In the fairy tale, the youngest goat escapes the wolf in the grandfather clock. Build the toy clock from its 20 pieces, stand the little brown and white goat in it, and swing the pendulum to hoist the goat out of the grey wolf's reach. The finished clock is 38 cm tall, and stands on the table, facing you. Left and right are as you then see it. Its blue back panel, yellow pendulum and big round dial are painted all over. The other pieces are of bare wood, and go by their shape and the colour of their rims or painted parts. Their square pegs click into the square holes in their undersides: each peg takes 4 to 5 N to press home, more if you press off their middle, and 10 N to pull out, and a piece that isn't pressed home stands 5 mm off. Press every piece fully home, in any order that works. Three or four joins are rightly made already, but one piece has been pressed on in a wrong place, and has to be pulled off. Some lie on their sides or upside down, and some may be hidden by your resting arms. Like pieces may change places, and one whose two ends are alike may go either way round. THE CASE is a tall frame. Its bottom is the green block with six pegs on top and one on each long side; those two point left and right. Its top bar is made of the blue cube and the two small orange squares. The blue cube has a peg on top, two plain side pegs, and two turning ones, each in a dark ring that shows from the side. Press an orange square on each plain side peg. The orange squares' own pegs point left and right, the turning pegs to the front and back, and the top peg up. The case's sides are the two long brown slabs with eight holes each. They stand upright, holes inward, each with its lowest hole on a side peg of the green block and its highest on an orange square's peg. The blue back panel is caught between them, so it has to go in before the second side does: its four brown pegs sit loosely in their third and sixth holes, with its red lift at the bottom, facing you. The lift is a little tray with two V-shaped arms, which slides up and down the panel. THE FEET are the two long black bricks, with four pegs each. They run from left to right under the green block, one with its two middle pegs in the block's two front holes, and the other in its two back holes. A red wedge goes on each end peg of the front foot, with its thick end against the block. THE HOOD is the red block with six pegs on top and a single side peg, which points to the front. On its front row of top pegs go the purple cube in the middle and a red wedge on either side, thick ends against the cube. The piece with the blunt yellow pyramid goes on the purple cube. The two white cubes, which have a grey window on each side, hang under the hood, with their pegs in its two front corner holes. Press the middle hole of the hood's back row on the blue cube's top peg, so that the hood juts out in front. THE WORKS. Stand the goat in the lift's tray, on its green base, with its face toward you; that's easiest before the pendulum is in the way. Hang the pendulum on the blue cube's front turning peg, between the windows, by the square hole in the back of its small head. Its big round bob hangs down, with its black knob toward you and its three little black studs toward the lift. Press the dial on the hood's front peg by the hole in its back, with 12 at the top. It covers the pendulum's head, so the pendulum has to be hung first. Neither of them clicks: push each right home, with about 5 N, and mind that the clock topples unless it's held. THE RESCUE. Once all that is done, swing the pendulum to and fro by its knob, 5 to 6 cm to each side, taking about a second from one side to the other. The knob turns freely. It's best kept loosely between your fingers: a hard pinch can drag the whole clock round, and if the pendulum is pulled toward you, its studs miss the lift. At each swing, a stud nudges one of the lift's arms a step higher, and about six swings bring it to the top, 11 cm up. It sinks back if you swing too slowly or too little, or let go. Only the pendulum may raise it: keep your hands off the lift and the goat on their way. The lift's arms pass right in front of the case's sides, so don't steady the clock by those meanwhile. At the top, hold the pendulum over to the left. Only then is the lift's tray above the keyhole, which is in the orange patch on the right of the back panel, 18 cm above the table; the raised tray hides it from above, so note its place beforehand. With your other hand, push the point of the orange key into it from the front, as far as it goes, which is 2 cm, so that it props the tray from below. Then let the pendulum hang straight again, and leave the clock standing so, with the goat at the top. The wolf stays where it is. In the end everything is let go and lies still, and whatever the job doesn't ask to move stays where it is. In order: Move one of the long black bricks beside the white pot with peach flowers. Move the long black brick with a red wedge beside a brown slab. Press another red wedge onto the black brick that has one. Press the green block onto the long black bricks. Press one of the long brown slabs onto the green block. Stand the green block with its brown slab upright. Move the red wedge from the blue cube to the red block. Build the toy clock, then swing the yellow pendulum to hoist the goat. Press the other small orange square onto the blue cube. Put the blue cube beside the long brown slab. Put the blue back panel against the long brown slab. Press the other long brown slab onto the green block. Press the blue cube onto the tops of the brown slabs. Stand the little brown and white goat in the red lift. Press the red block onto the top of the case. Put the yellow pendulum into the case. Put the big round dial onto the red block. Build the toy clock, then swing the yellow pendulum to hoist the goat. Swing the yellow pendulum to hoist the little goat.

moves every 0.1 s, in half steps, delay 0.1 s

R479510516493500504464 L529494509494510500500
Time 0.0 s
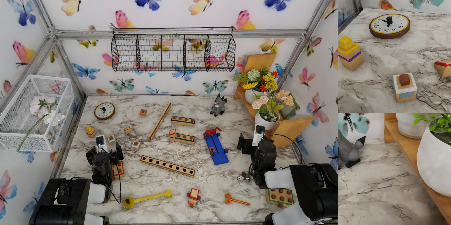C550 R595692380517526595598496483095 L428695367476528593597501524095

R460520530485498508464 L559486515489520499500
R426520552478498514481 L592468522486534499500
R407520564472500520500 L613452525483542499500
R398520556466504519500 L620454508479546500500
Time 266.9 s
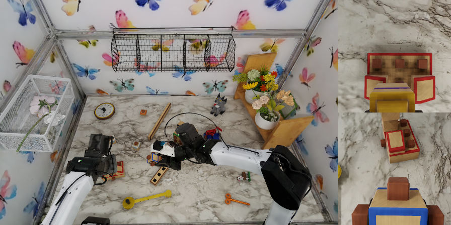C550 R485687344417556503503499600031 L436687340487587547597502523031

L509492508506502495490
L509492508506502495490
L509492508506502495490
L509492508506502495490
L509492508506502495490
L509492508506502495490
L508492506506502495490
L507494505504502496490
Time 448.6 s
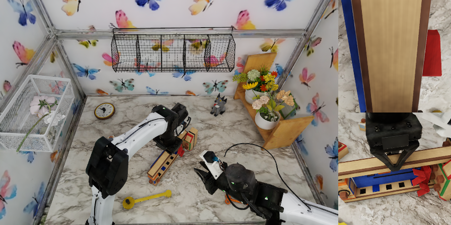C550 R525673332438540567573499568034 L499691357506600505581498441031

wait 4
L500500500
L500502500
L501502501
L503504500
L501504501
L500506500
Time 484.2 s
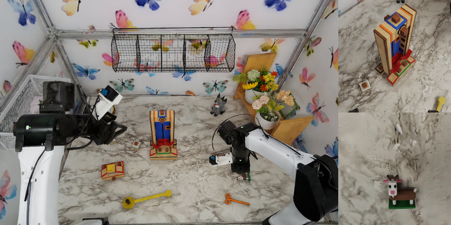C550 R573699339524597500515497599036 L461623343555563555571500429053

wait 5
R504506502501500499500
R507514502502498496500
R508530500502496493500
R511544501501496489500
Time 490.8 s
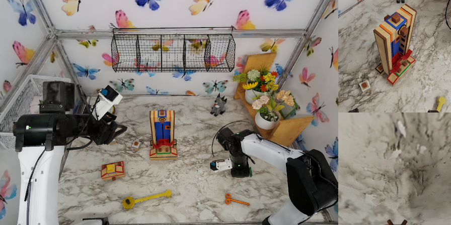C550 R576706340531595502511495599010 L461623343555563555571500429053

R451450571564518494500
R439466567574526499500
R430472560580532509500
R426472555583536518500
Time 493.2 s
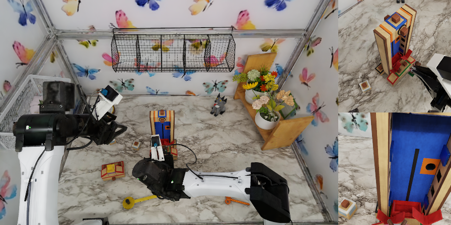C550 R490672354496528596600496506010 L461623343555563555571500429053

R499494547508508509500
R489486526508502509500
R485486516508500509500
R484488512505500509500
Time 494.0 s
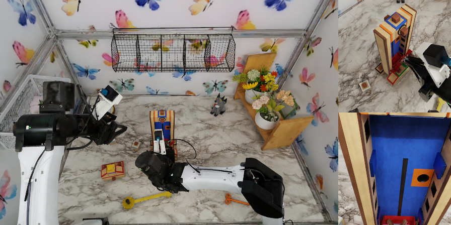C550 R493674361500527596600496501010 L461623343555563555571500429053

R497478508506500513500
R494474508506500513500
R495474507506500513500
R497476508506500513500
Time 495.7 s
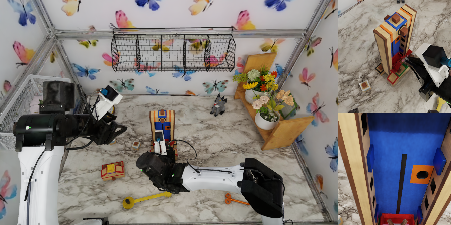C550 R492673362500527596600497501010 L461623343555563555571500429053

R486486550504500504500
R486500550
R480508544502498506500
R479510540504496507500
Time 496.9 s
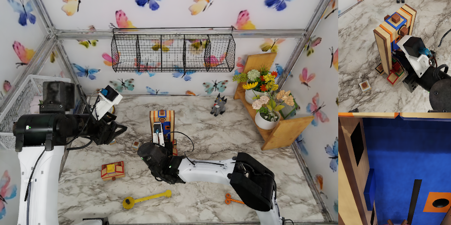C550 R491677371500526596600498501010 L461623343555563555571500429053

R501522510505500506500
R504518507505500506500
R504514507505500506500
R501506510504500507500
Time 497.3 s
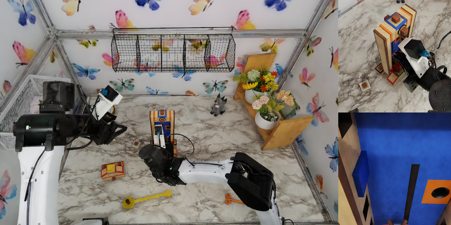C550 R492680371500526596600498501010 L461623343555563555571500429053

R498500510504500507500
R497500511504500507500
R497500511504500507500
R497500511504500507500
R498500510504500507500
R497500511504500507500
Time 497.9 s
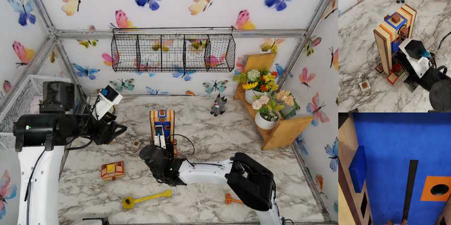C550 R492680371500526597600498501010 L461623343555563555571500429053

R498502510502500506500
R497502508
R497502508
R497502508
R498502507
R498502507
R498502507
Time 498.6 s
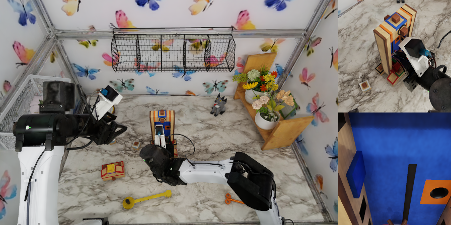C550 R492680371500526597600499501010 L461623343555563555571500429053

R497504505
R497504505
R497504505
R497504505
R498504504
R498504504
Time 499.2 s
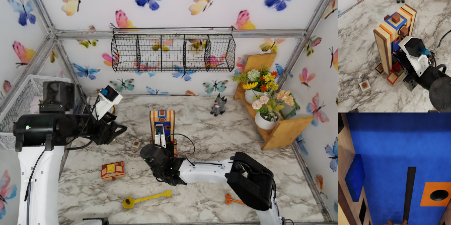C550 R492680372499525597600500501010 L461623343555563555571500429053

R499504501
R499506501
R499506501
R497508500
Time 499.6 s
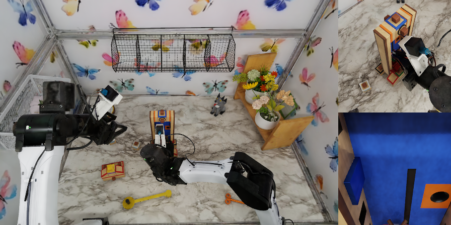C550 R492680372499525597600501500010 L461623343555563555571500429053

R496510498
R496512498
R496512498
R496512498
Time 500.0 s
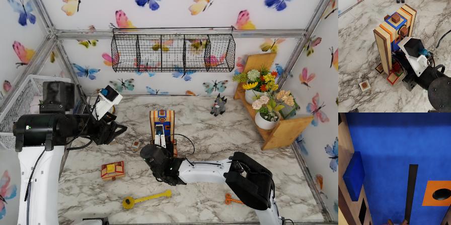C550 R491681372499525597600501500010 L461623343555563555571500429053

R496514498
R497512497
R497512497
R497512497
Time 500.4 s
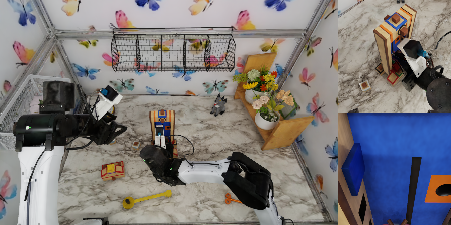C550 R491682372499525597600501500010 L461623343555563555571500429053

R499510499
R499510499
R499508499
R499506499
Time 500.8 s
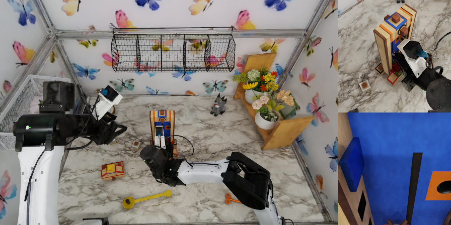C550 R491682372499525597600501500010 L461623343555563555571500429053

R499506499
R499506499
R499506499
R499506499
R499506499
R500506497
R500504497
hold
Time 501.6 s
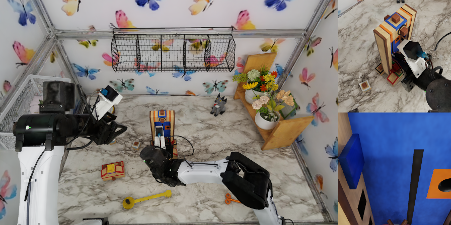C550 R491683372499525597600501500010 L461623343555563555571500429053

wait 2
R501504499 L487526509491488502500
R501504499 L472552520483478505500
R501506499 L455586527470460508500
R500506500 L442606531462446512500
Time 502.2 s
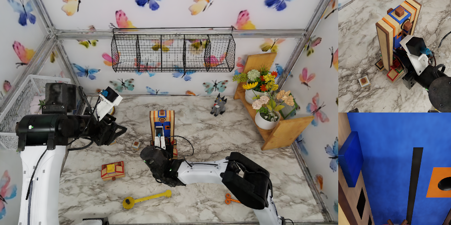C550 R491683372499525597600501500010 L460627344552566554574497433053

R501506499 L433612524462436515500
R501506499 L428610518465432518500
R501506499501500499514 L427606508466430519500
R501504499501500499508 L428602503469428519500
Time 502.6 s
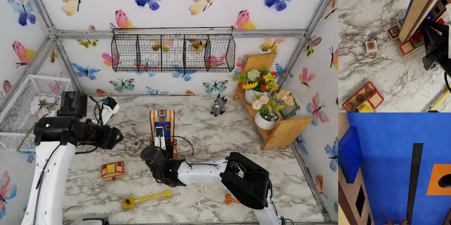C550 R491684372499525597600501500012 L452646346533581549590490457053

R501504499 L430604493470428521500
R503504500 L429604486473428521500
R506488489 L437600484478430517500
R511474477 L447596483482430513500
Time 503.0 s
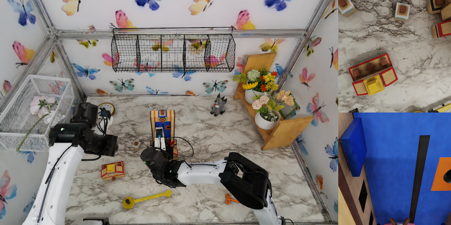C550 R491685372499525597600501501018 L444663344511591539599493489053

R512464468 L461590486487442509500
R514450461 L469584490490452506500
R512436462504504504500 L474570491491468505500
R513436464504504507500 L478558490491480505500
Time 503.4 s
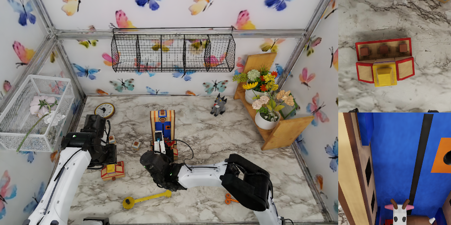C550 R491685368498526596600498503018 L439679340499595530599497514053

R516446464501504504500 L482536495494488505500
R519458461500504500500 L485522495497492505500
R506462452493494501500 L486512496497494505500
R491464441488484505500 L488512495497494505500
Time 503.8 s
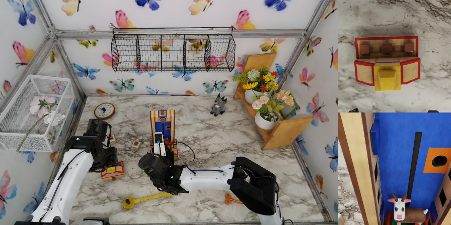C550 R491681363497527596600498504018 L439683340498596528598497518053

R489456448476462506500 L491502484497494505500
R493452458466444506500 L497494476495494507500
R515430463467432505500 L496496474495494507500
R528412462471424504500 L493498477495496507500
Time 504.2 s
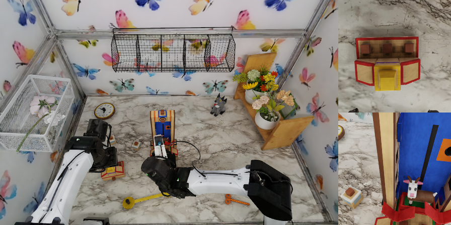C550 R490678356480537591598501521018 L439683339497596529598497520053

R540406446480418502500 L488500484495496507500
R540406430489414502500 L488502487495496507500
R549414419500420500500 L488502487497496505500
R559420416508426500500 L489502488497496505500
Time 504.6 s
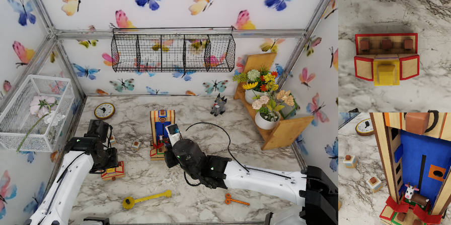C550 R499663351450543575585508552018 L440682338497596528598497520053

R555432424514438498500 L489502488497496505500
R552442432517450498500 L489502488496496504500
R538456450517464498500 L489502488496496504500
R532470464514474498500 L489502488494496505500
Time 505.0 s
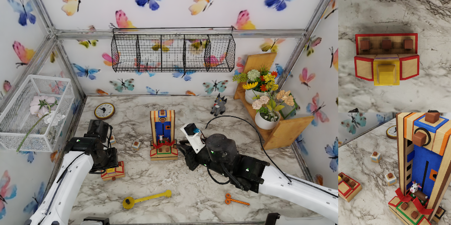C550 R509652343432538563570505572018 L440682338497596529598497520053

R518480478510484499500 L489502488495496507500
R509484484507488499500 L489502488497496505500
R504486486503492500500 L488502489497496505500
R505486488503494500500 L489502488497496505500
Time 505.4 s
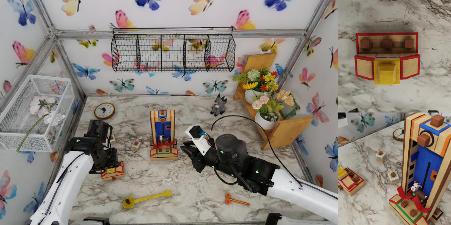C550 R511651341429536560565500576018 L439682338497596528598497520053

R502488493 L491502490497498505500
R499490499 L489502488497496505500
R499488499503496503500 L489502488497496505500
R499488499503496503500 L491502490497498505500
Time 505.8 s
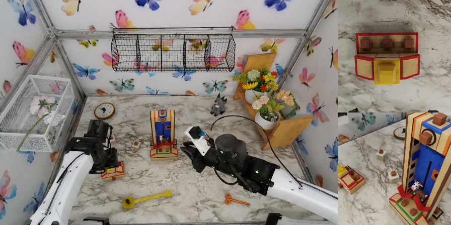C550 R511652341429537560564500577018 L439682338497596528598497520053

R500484497502496506500 L491502490497498505500
R500482494502496506500 L489502488497498505500
R500482494502496506500 L489502488497498505500
R500482494504496504500 L491502490497498505500
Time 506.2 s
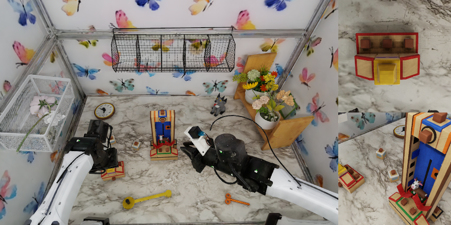C550 R511652341429538559564500577018 L439682338497596528598497520053

R499482496504496504500 L491502490497498505500
R500482494504496504500 L489502488497498505500
R500482494502496506500 L489502488497498505500
R500482494502496506500 L491502490497498505500
R500482494502496506500 L491502490497498505500
R502482496502496506500 L489502491497498505500
R500482494502498506500 L491502490497498505500
R500482497504498504500 L491502490497498505500
R500482494504498504500 L489502491497498505500
R502482496504498504500 L489502488497498505500
R499482496504498504500 L483516493497496505500
R500482497504498504500 L478530496497496505500
R502482496504498504500 L476546500495496507500
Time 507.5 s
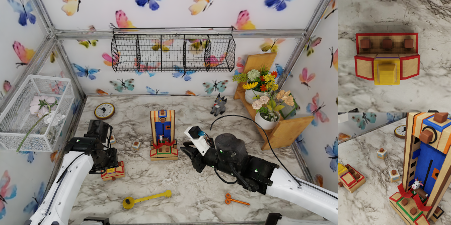C550 R511652341428538559564500577018 L439683338497596528598497520053

R502482496504498504500 L477554504497498505500
R500482494504498504500 L480554510497498505500
R499482496504498504500 L479554513
R500482494504498504500 L484552515
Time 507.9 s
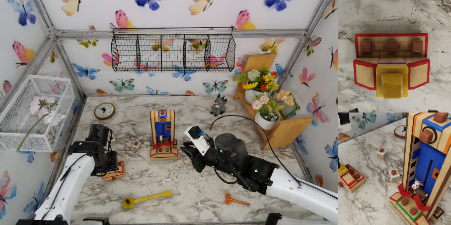C550 R511652341428538559564500577018 L438690339496596527598498521053

R500482497504498504500 L487552512
R500482497504498504500 L488546511
R502482496504498504500 L488540508
R500482494504498504500 L488530508
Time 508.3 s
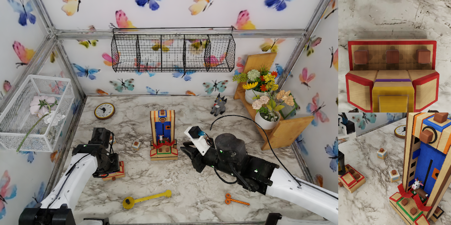C550 R511652341428538559564500577018 L438697341496596527598498521053

R500482494504498504500 L487526503
R500482494504498504500 L489518499
R500482497504498504500 L488514495
R500482497504498504500 L495504494
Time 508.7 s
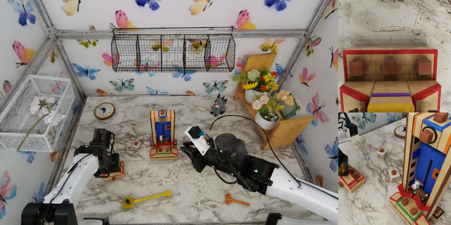C550 R511652341428538559564500577018 L438700342496596528598498521053

R500482497504498504500 L500498494496498504500
R499482496504498504500 L499498493496498504500
R500482494504498504500 L496498493496498504500
R502482496504498504500 L493498495496498504500
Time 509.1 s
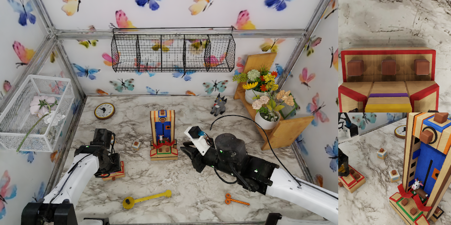C550 R511652341428537559564500577018 L438700342496596528598498521053

R501484499 L493498495496498504500
R500484497 L493498495496498504500
R500486497 L493498495496498504500
R500486497 L493498495496498504500
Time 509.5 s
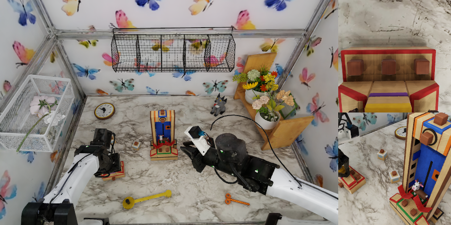C550 R511652341428537559563500577018 L438700342496596528598498521053

R500486497 L493498495497498505500
R500486497 L493498495
R500486497 L493498495
R500486497 L490498495497496505500
R500486497 L490498495497496505500
R500488497 L492498497
R500490497 L493498498
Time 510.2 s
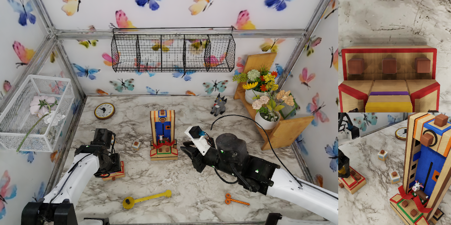C550 R511651341428536559563500578018 L438700342496596527598498521053

R499494499 L495498497
L495498497
L495498497
L493498498
L493498498
L493498498497498503462
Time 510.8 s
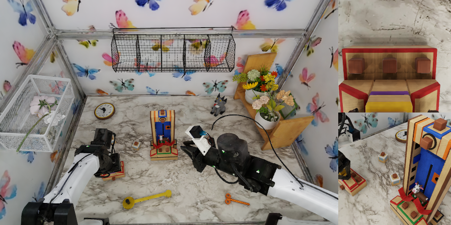C550 R511650341427535559563500578018 L438699342495596527598499521053

L493500498497498503462
L495500497497498503480
L495500497499498501486
L495500497499498501486
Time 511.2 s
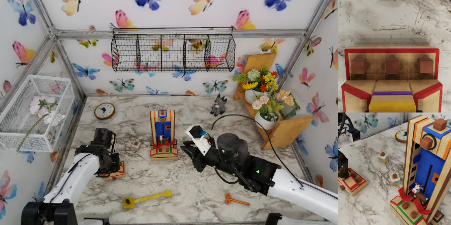C550 R511650341427535559563500578018 L438699342495596527598499522031

L495500497499498501486
L495500497
L495500497
L496500498
L497500497
hold
L497500497
L497500497
L497500497
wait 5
R488500508508506512500 L496482493497500503490
R475500517517512522500 L495466488494500502490
R463522522525518534500 L499446487
R457538524529524544500 L506432495499502499490
R460568522523526544500 L519428518504510496490
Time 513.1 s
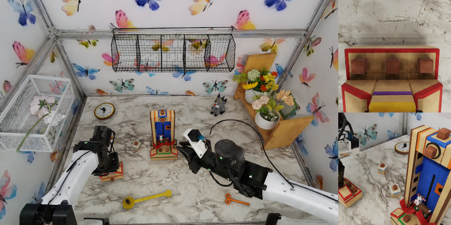C550 R507653342426524563564499576018 L437695340494597523598501522031

R464574516520526544500 L530430540506516495490
R474580510512522532500 L545444572505530493490
R480584504507518520500 L556460592500542494490
R490572501501514510500 L559472603498550494490
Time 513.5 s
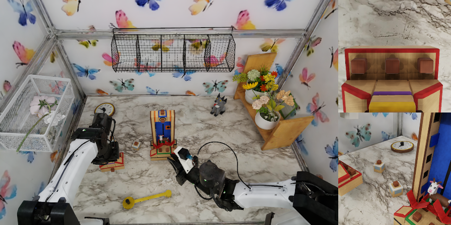C550 R499675342429515569570499572018 L440684348496597525599501516031

R495570497499510501500 L559474605498556494490
R503542497497508503500 L560470621504558496490
R507524499497506503500 L559466635513558497490
R511512501497506503500 L553478632517552498490
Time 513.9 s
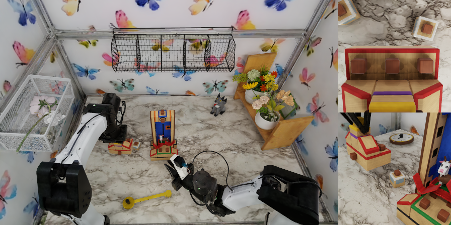C550 R497684342431515571571499570018 L447680367501597523600501493031

R510512499496506501500 L548492620517544498490
R508524500496504498500 L532520563509532498490
R504532502496504498500 L523540520500522497490
R504534502496504498500 L517532495499514496490
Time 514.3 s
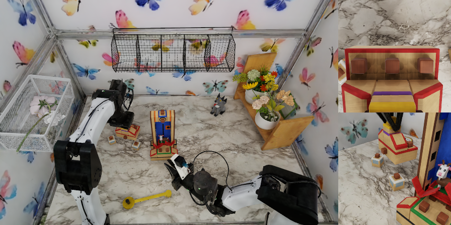C550 R497683342431513571572499570018 L451680382504596527597503476031

R506530500495504497500 L516522497502510496490
R507520499496504498500 L511506506507508493490
R507514499496504498500 L505500509509508492490
R507514499496504498500 L506496510509508492490
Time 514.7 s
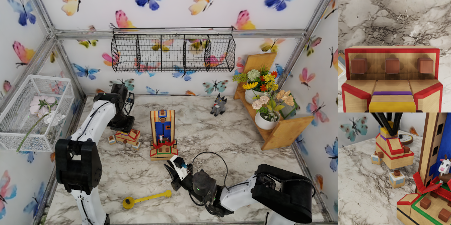C550 R496686342431513571572499570018 L451685380504597523596502473031

R507516499496504498500 L509492510509508492490
R507516499496504498500 L509490510510506494490
R507516499496504498500 L509490510510504494490
R508516500496504498500 L508490509509504492490
